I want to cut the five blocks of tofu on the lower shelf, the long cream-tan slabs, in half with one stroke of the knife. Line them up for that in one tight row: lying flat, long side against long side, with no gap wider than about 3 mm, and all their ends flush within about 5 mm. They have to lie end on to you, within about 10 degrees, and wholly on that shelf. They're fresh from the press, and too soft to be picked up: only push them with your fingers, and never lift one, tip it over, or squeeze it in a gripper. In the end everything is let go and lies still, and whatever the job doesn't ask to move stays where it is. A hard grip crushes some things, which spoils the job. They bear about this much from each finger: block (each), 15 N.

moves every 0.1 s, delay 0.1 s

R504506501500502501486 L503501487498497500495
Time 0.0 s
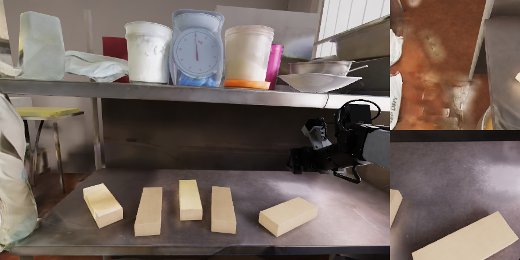C512 R582552384497552585600500504092 L345536371493557582600499509092

R508512502500504501486 L507502474495493500495
R514521505500508502467 L518502453492488500487
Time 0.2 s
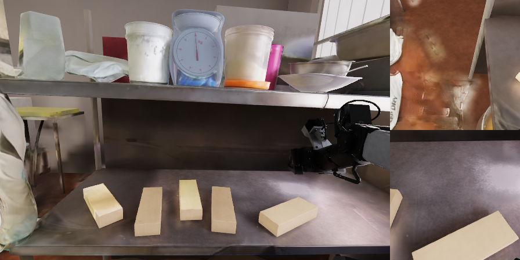C512 R582553383496553585600500504082 L345537370493558581599498510089

R521525509502512503474 L527498434490484501489
R528526512503515503460 L543496425489483503479
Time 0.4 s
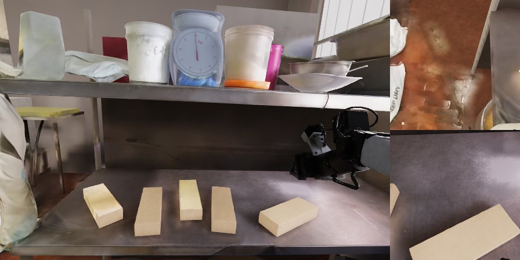C512 R583558383498555584600502501059 L346538363487561578598499518080

R532526515503517503470 L554498424488484503484
R534525516503518503460 L569505437488488503470
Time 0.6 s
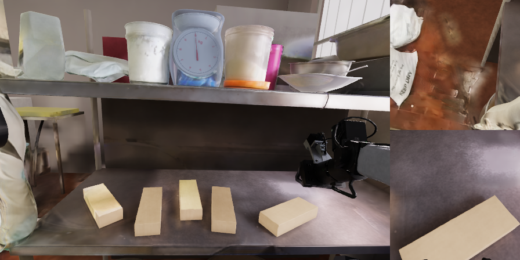C512 R587565384502556583600504495032 L351536351476563574596503529065

R534523517504518503475 L578509448489492504477
R535523517504519502493 L587520472491502504460
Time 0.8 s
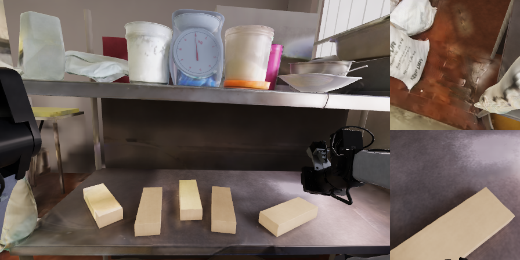C512 R591572386507559580599506487003 L361535340467565568593509536045

R535522517504519502500 L589528489492509505471
R536520517505519501500 L581545509494517502475
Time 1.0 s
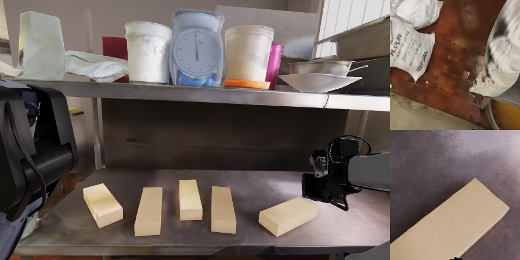C512 R595578388512562578597508479000 L374537336463566565592515537018

R537521516505520501500 L569556521495522499489
R534519514505519501500 L549562531496519497500
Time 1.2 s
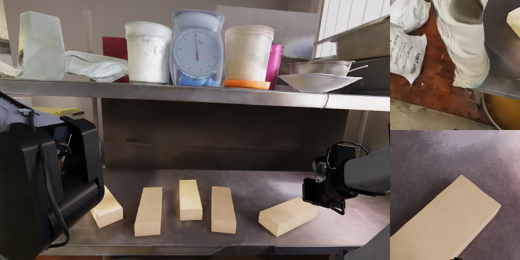C512 R599584390517563576595509471000 L389544339470567568595519524000

R532516513506518501500 L526560539498512496500
R528510512506516500500 L513549551503502497500
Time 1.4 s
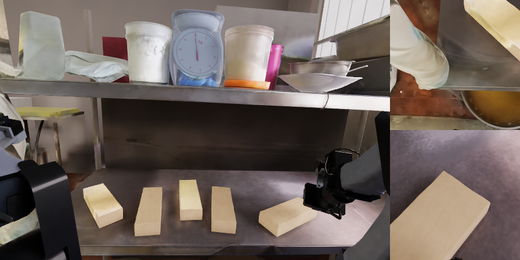C512 R602589391521565573593510465000 L398554343483570569598515508000

R525507510506514499500 L505539561508493497500
R520502508506511499500 L504526573513485495500
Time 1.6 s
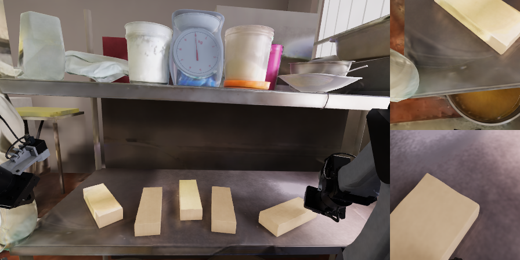C512 R606593393526565572590511457000 L406569351497574567599510494000

R516500505505509499500 L505518582516480492500
R512498503505506499500 L499509592518474490500
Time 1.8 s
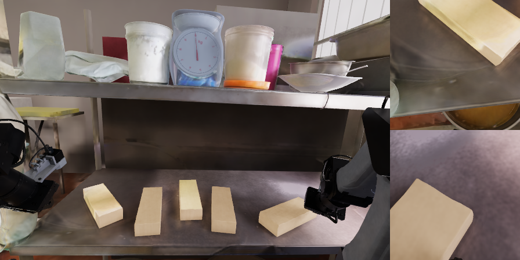C512 R608594394529564571588512454000 L410577360500574567600506494000

R509497502504505499500 L494502597521471490500
R507498501503504499500 L479497599522469491500
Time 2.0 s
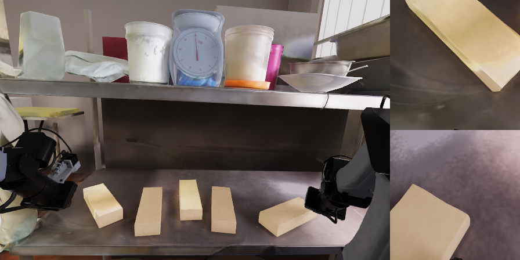C512 R609594394530563572587512453000 L412583372499575566600501501000

R506499501502503499500 L468495597523470493500
R506499501502503499500 L458489588522473495500
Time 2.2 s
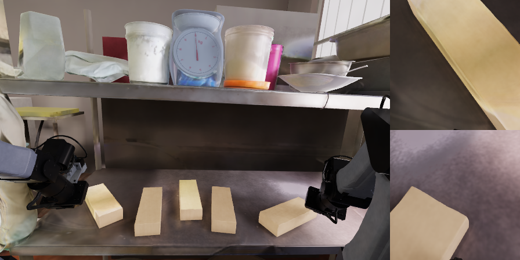C512 R609594394530562572587513452000 L410591384493575565599496515000

R505500500501503500500 L455482583523477497500
R504500500 L454480567521481499500
